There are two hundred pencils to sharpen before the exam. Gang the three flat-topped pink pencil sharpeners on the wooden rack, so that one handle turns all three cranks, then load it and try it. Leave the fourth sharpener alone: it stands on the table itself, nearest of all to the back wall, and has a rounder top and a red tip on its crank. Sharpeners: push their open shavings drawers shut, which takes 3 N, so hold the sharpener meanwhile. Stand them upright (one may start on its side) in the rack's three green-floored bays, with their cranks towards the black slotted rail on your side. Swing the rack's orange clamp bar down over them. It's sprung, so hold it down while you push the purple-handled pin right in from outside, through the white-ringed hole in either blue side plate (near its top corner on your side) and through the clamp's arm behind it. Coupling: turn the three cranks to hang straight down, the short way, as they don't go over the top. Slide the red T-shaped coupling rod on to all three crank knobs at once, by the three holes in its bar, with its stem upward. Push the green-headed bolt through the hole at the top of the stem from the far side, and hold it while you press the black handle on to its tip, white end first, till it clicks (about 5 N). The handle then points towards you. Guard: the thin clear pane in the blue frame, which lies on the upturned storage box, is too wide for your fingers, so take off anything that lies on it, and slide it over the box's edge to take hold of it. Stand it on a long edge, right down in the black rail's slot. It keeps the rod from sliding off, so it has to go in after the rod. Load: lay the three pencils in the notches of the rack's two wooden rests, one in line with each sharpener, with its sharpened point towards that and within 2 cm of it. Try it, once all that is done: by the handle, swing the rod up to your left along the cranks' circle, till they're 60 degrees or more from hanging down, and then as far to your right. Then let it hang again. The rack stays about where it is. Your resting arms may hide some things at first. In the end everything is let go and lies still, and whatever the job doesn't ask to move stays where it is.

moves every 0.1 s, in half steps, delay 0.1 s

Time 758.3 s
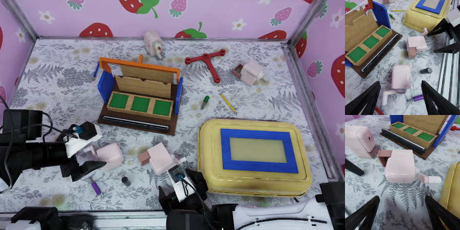C561 R505665285461555574586495550090 L452647299568567531540502408079

hold
hold
L507518504
L514536507
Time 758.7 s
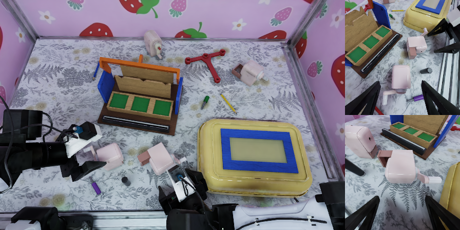C561 R505665285460555573586495550090 L453647299568567531540502408079

L518552512
L516550521500494500500
L514542530502492501500
L507526529504490501500
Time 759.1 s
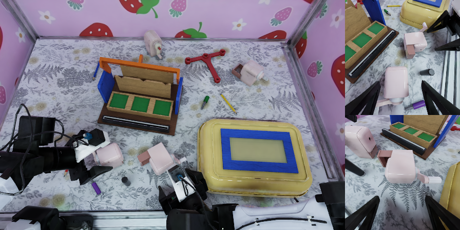C561 R505665285460555574586495550090 L456655298569567528537501407079

L505516530506490500500
L504514526506492500500
L505516521504494499500
L504518517502494500500
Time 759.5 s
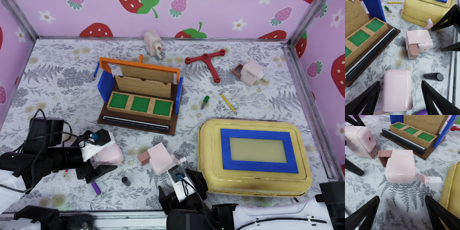C561 R505665285460555574586495550090 L458659300568567529538501408079

L504516517502494500500
L502510516502494501500
L502510516502494501500
L502512516
